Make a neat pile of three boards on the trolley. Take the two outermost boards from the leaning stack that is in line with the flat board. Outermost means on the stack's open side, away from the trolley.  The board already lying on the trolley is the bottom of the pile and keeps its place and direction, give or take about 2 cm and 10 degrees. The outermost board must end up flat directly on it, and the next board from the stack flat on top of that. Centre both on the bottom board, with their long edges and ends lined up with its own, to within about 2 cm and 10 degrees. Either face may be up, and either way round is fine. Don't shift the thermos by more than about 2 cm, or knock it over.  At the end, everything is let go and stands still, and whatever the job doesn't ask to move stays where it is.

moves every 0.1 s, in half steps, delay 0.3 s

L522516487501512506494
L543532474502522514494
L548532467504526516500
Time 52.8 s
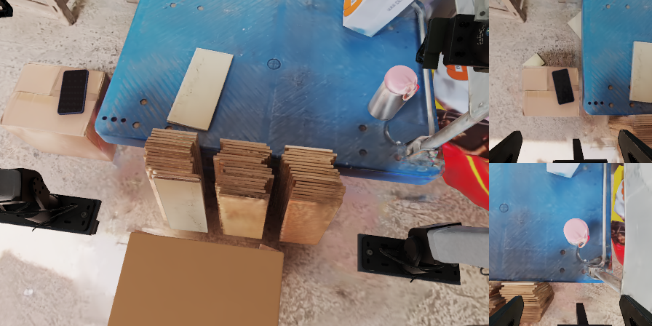C568 R582603337506589546599498490092 L389601361508588547599498487093

L547526463509526519494
L547528463511528521494
L542528466509526519500
L542530466509526519494
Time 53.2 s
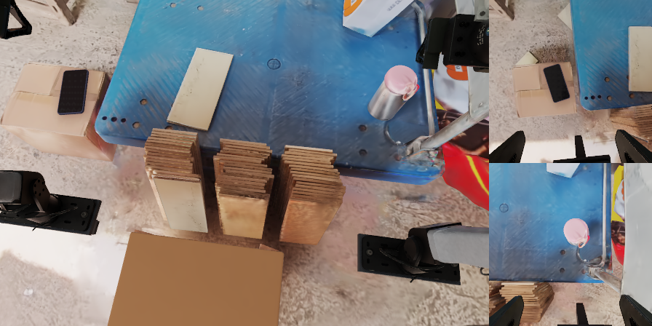C568 R582603337506589546599498490092 L397608357509589545597503474084

L546532467509528521494
L542528468509524519500
L540528470509522519493
L542532470511522519493
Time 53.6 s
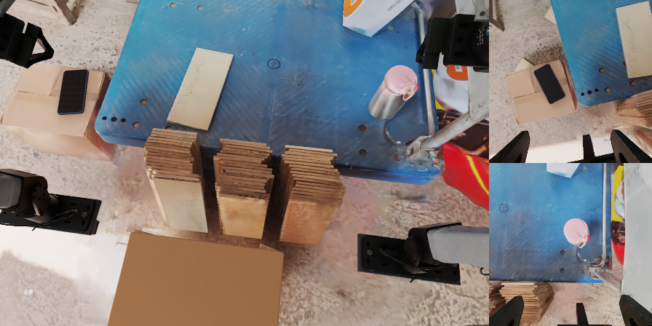C568 R582603337506589545599498490092 L407615350509589545589512456076

L538530472510520517500
L538530472510520517494
L542530472510520517494
L539528474510518515500
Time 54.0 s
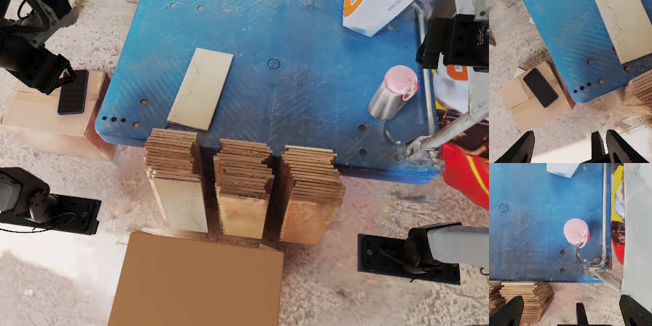C568 R582603337506589545599498490092 L415622344508589544578522441069

L541528476510518513494
L545532475510520515494
L543532478508518515500
L545538477509520517494
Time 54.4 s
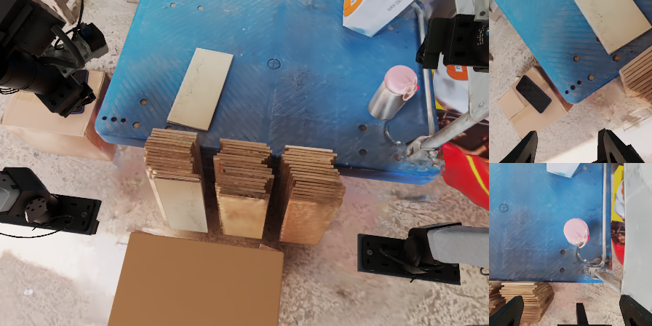C568 R582603337506589545599498490092 L424628338507589545565530430061

L549540475510522517494
L543536476508520515500
L545536475508520515493
L551538474508522515494
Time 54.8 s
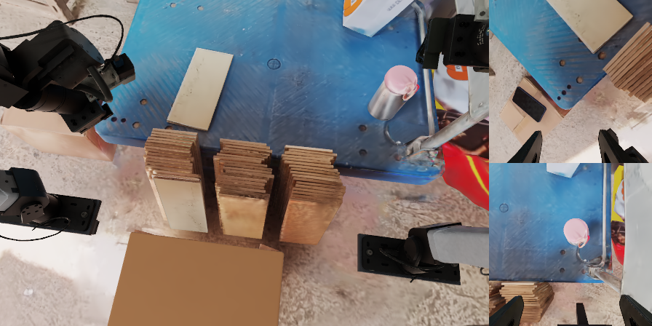C568 R582603337506589545599498490092 L433634333507589546549537421052

L547536477508522513500
L547538475508522515494
L551538473509526517494
L547536475508524515500
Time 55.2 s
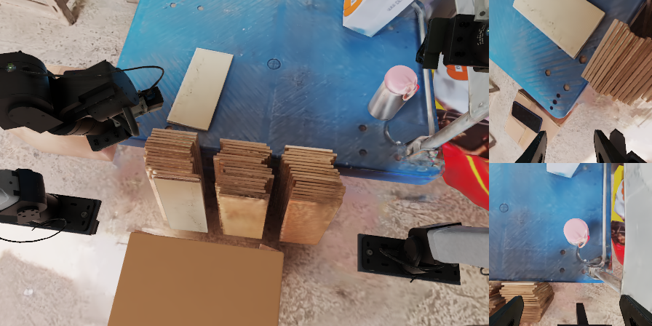C568 R582603337506589545599498490092 L441641327506589546533542415046

L549536475509526517494
L549534475508528515494
L549532475506528515500
L534516487507520509500
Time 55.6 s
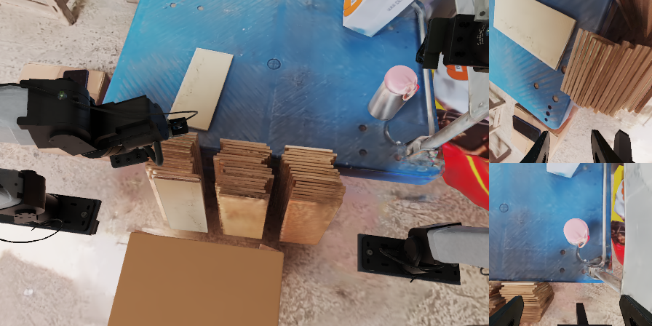C568 R582603337506589545599498490092 L449648322505588547517546413038

L535508489507516505495
L537502491507516503495
L541502490506516501500
L539498492506514499500
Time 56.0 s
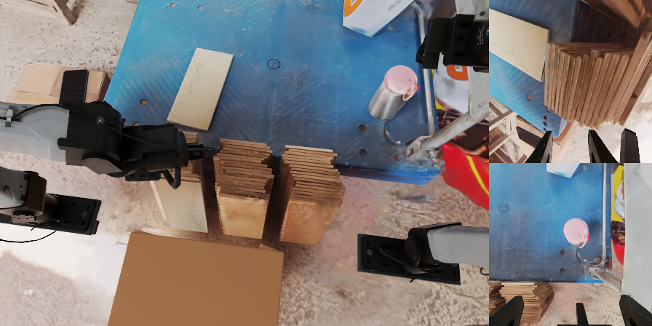C568 R582603337506589545599498490092 L454654318502588547503547412033

L538494495506512499500
L534492495506510497500
L532492495506508497500
L532492495506508497500
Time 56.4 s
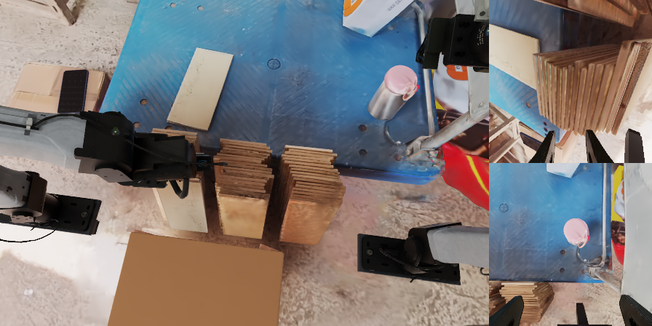C568 R582603337506589545599498490092 L457657316501588548495548412031

L534494495506510497500
L532492497506508497500
L528490498503506495500
L524486501503504493500
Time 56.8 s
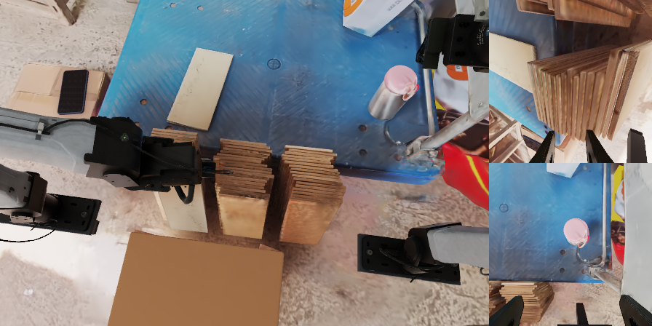C568 R582603337506589545599498490092 L459659315501588548491548413031

L522486501503504493500
L522486501503504493500
L520486501503502493500
L516488502503502495500
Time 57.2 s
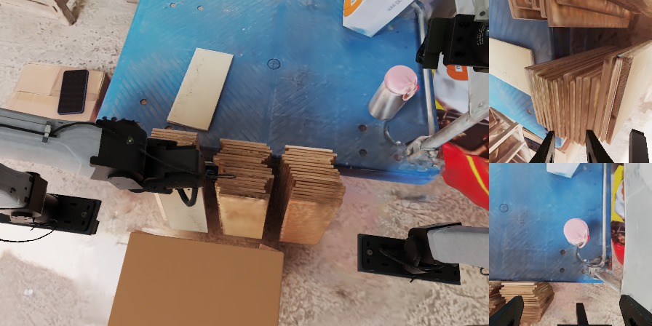C568 R582603337506589545599498490092 L459659315501588548489548413031

L510494501
L504498501
hold
hold
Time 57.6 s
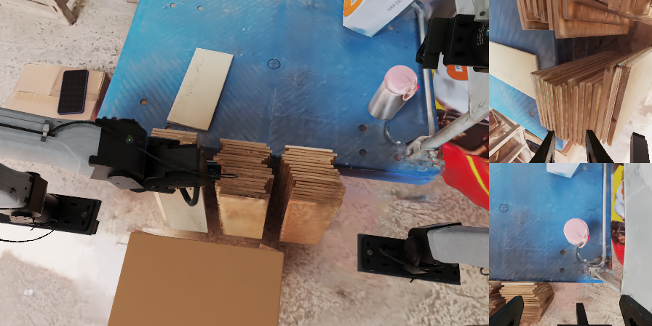C568 R582603337506589545599498490092 L462657315504587549489549414031

hold
L501516490
L503532479
L497540480
L486546490
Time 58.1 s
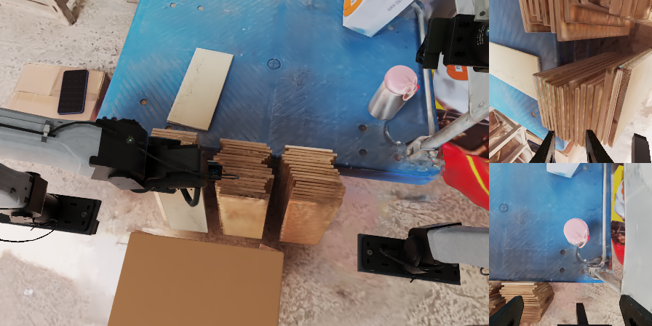C568 R582603337506589545599498490092 L463657315505587549489550414031

L478546499499494504500
L478544499499494506500
L476538499499496506500
L476534499501496506500
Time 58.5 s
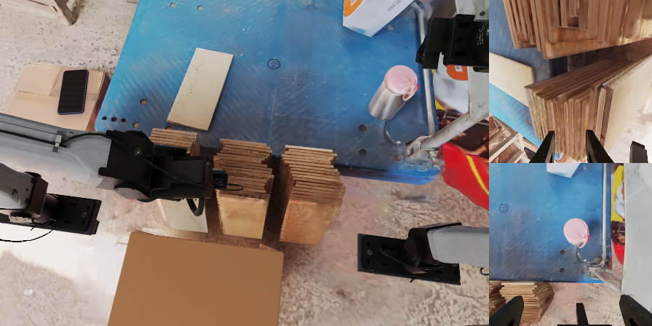C568 R582603337506589545599498490092 L465662313508587549489550414031

L475530497499496506500
L477526495499496506500
L475524481499496506500
L471522466497496507500
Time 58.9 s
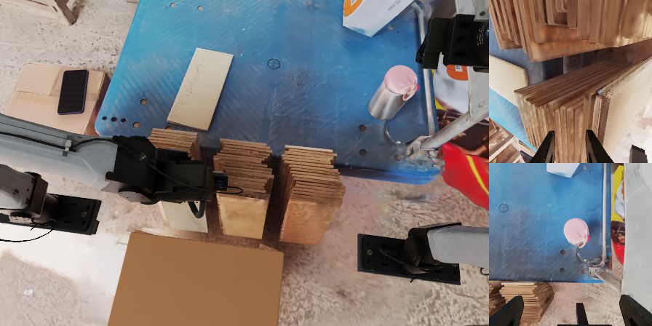C568 R582603337506589545599498490092 L465665313508586550489551414031

L469520450495496507500
L465518440489494510500
L469520436477494509500
L471522436465494509500
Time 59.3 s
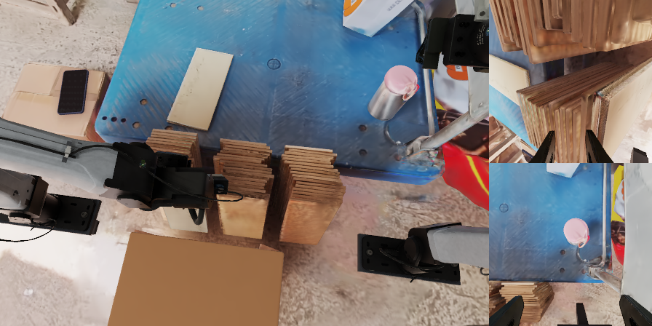C568 R582603337506589545599498490092 L465664310509584553489554417030

L473524451467492509500
L473526449457494510500
L472526447447496512500
L473526449435498513500
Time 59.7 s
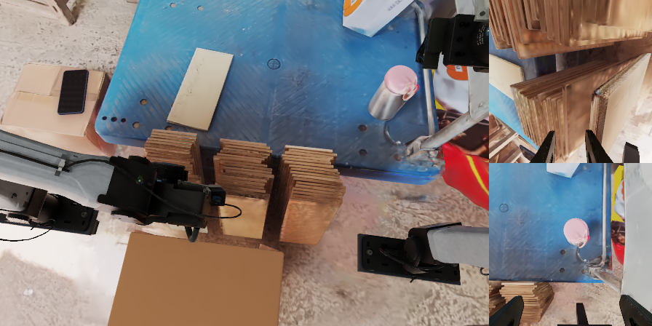C568 R582603337506589545599498490092 L465663305508586551489551415030

L473528455430498516500
L474528461426502517500
L475526465425504515500
L475526467425506515500
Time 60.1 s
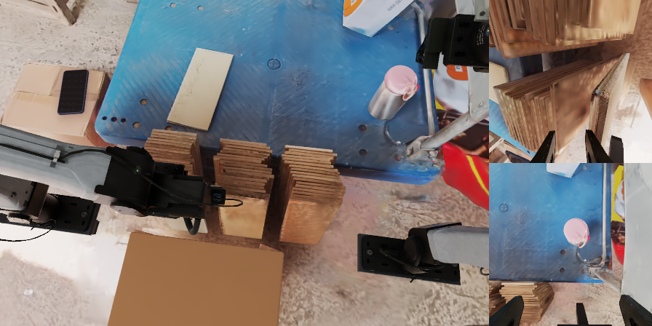C568 R582603337506589545599498490092 L464663303506594535491535407030

L477524469428508516500
L480522473430508516500
L482522476431508514500
L482520476431506512500
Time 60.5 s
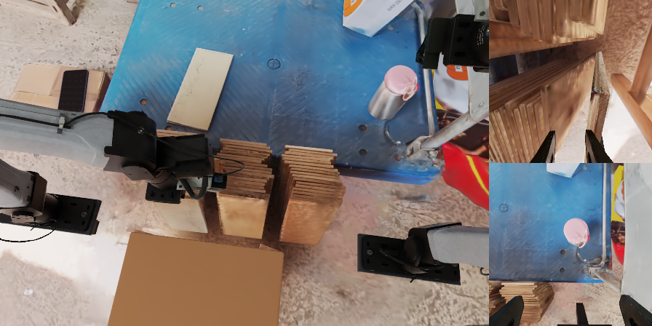C568 R582603337506589545599498490092 L464665303502600505491505401030

L482518476433506510500
L484518476437506509500
L485518478439506509500
L485516480456504506500
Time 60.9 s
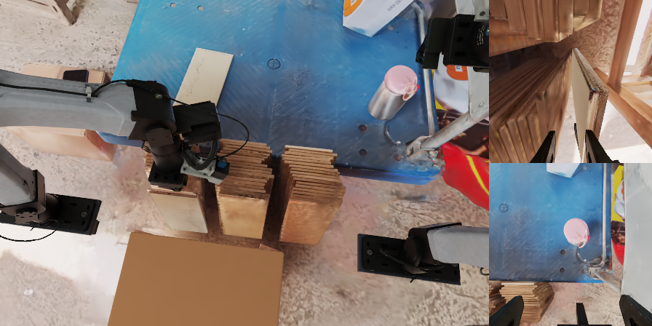C568 R582603337506589545599498490092 L463666303497597475491475404030

L485514482472504504500
L486512484484504502500
L486512486489502506500
L484512488489500506500
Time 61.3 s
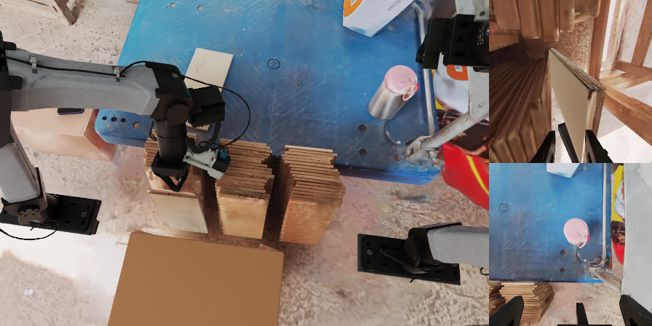C568 R582603337506589545599498490092 L463667303495589455490455411030

L484512488491498507500
L484512488491498507500
L484512490491498507500
L484512490491498507500
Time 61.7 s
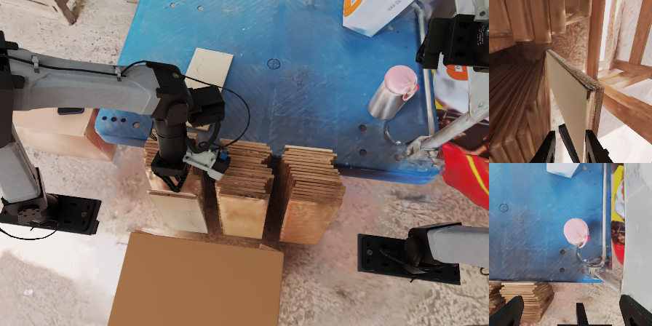C568 R582603337506589545599498490092 L463667302496589454488454412030

L485512492493498507500
L485512492493500507500
L485512494495500507500
L485512494495500507500
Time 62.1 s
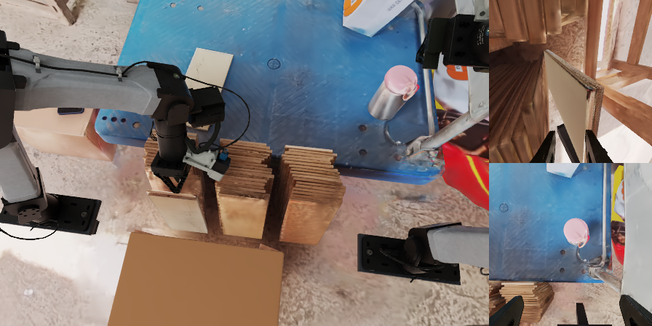C568 R582603337506589545599498490092 L463667301495588453489452413030

L485512494495498507500
L485512494495500507500
L485496494495498507500
L485482494495498507500
L487482494497498507514
L498486498498498500514
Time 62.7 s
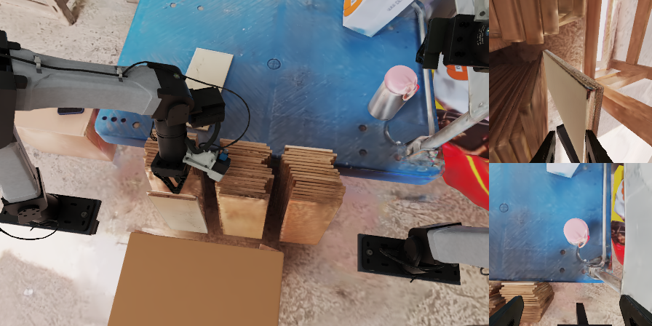C568 R582603337506589545599498490092 L463667301495588452489452413030

L502486500498498498507
L502488500
L502488498
L502488498
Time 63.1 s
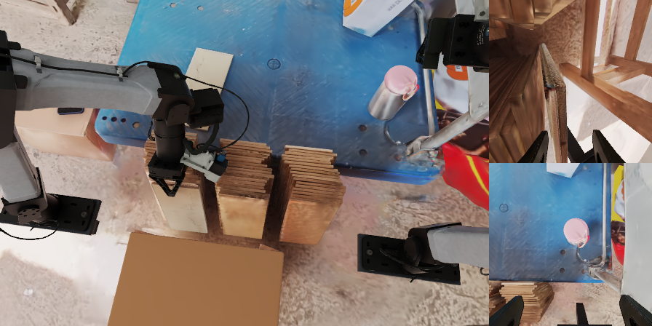C568 R582603337506589545599498490092 L461666301492587452490451413044

L501498494504498497500
L503510490510498497500
L499520490523498495500
L490526487534498497500
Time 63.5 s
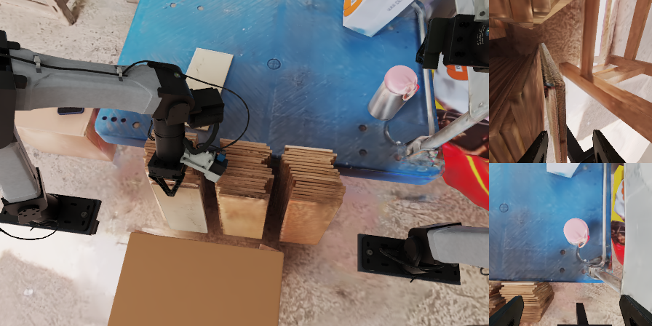C568 R582603337506589545599498490092 L461666301491587451490451413044

L485524492542496498494
L486522498544494500495
L482516503535492501500
L482510505525492503500
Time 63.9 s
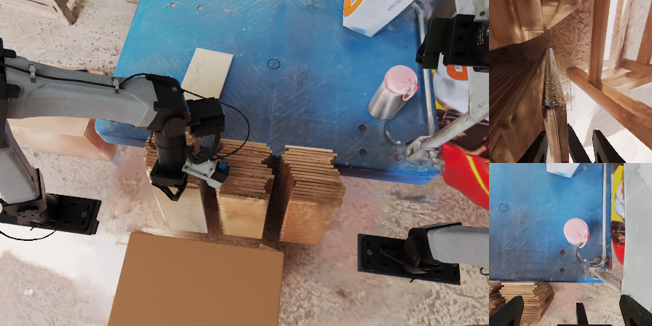C568 R582603337506589545599498490092 L463670299495593464486464408041

L485504506514492502462
L488500504508494501462
L490498499506496499487
L492496497504498497488
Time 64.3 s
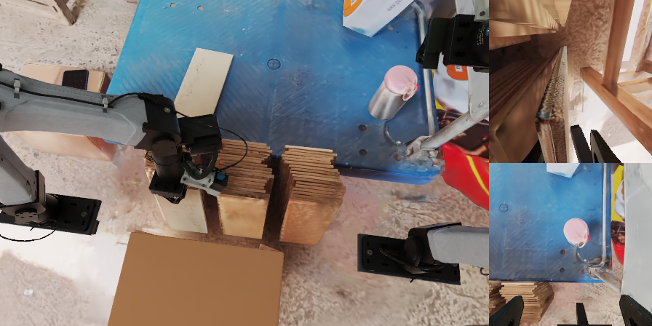C568 R582603337506589545599498490092 L462673299495597477488477404014

L492496497504498497488
L494496499
L483450494507496495490
L470404490512494488490
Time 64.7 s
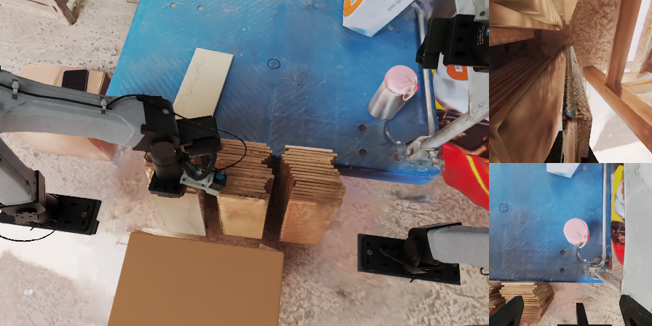C568 R582603337506589545599498490092 L461673300495598479489478403014

L464366489517492479490
L464360491521490475490
L463366493523486475490
L467366495524484472490
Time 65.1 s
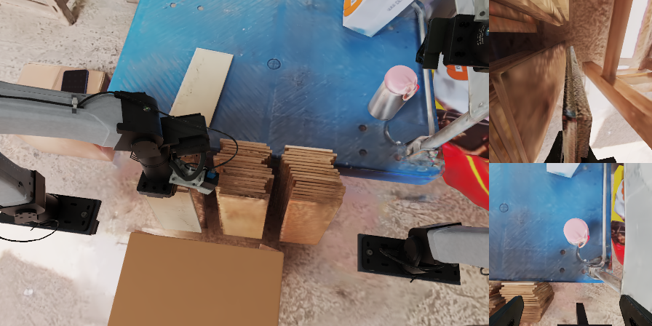C568 R582603337506589545599498490092 L456660298501599485489485402014

L477356497527482464490
L480350499528482458490
L494348501525482452490
L507346503523482450490
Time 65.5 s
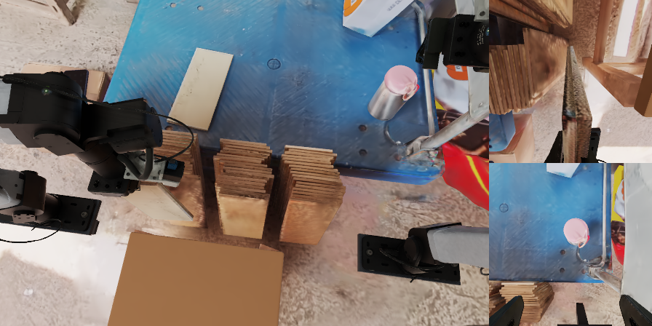C568 R582603337506589545599498490092 L447639295513599496493497400014

L516350510527486462490
L515358518529488478490
L517396536534492487490
L523434549537494493490
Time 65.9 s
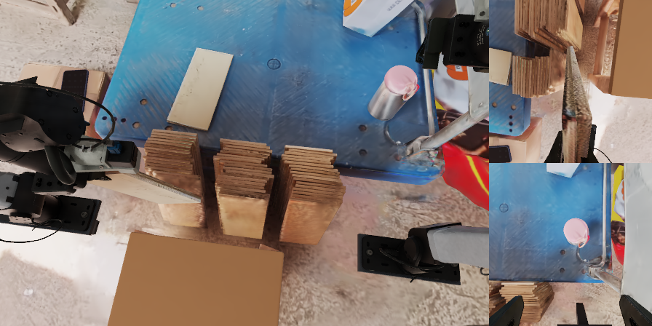C568 R582603337506589545599498490092 L445615292537593508497510401014

L517474560540496500490
L515494564543500506490
L519514574546500512490
L524534581549498515490
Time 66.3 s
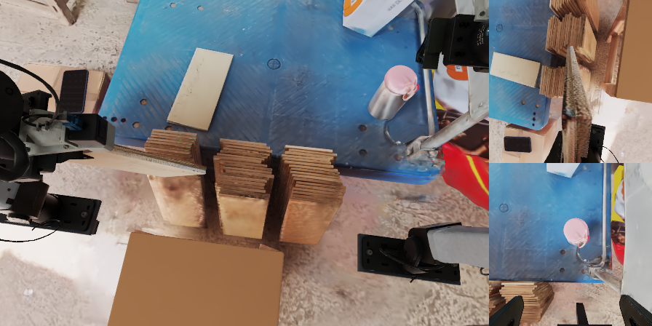C568 R582603337506589545599498490092 L446603297541588522501524403014

L523548588549496519490
L523550588547496519490
L517540576541496518490
L517540574541498518490
